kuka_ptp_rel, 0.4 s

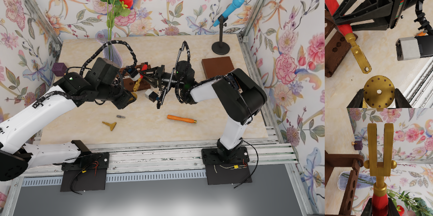R joints 33 100 40 58 -39 -90, 312 36 201, 30 95 -2, 1 2 100, 19. L joints -45 66 64 -53 4 3, 199 86 215, 36 -45 -81, -76 -65 2, 43. Camera -191 -34 829, 47 -1 -88, -4 -100 -1

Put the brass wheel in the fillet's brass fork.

R: GRIP(0.0)
L: PTP_REL {A1 0.21, A2 0.26, A3 -0.01, A4 0.24, A5 0.10, A6 0.18}
L: GRIP(41.2)
